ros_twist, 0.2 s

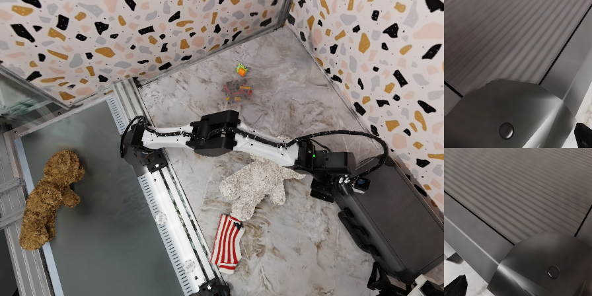R 519 -420 55, 62 52 -59, 64 -77 -1, 93. L 514 -128 49, 45 -60 -67, -79 -62 3, 93. Camera 155 0 750, 11 22 -97, 89 -45 0

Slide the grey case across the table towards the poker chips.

right_twist: {linear: {x: -0.041, y: -0.043, z: -0.008}, angular: {x: -0.04, y: -0.01, z: -0.04}}
right_gripper: {position: 0.093}
left_twist: {linear: {x: -0.036, y: 0.015, z: -0.044}, angular: {x: 0.04, y: 0.02, z: 0.09}}
left_gripper: {position: 0.093}
